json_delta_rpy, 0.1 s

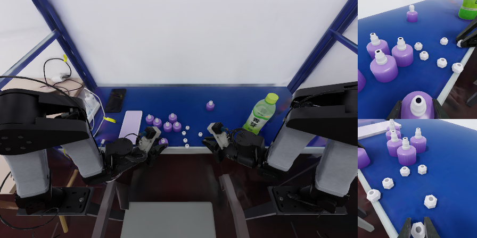R 211 -102 14, 59 71 -40, 77 -64 0, 16. L 199 70 22, 60 -73 -33, -77 -64 1, 32. Camera -83 4 550, 60 0 -80, 0 -100 -1

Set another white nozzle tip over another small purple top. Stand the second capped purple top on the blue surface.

{"right": {"position": {"x": 0.1, "y": -0.3, "z": 13.9}, "rotation": {"roll": -0.4, "pitch": 0.2, "yaw": 0.0}, "grip": 0.11}, "left": {"position": {"x": 0.0, "y": 2.0, "z": 10.0}, "rotation": {"roll": 0.2, "pitch": 0.1, "yaw": 0.0}, "grip": 0.30}}
